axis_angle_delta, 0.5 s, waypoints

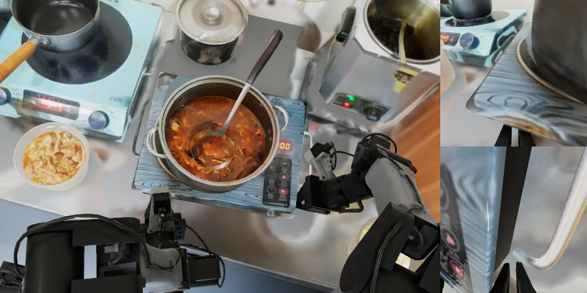R 296 -222 46, -7 45 -89, 18 -87 -46, 9. L 228 81 50, 89 35 -29, 35 -93 -6, 9. Camera 11 6 872, 41 -4 -91, 21 -97 13

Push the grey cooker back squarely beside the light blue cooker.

right position: -0.7 3.1 1.1; rotation: 0.99 -0.09 0.11 4.8; gripper: 1.0
left position: 1.7 -0.4 2.7; rotation: -0.56 -0.82 0.06 8.4; gripper: 0.9
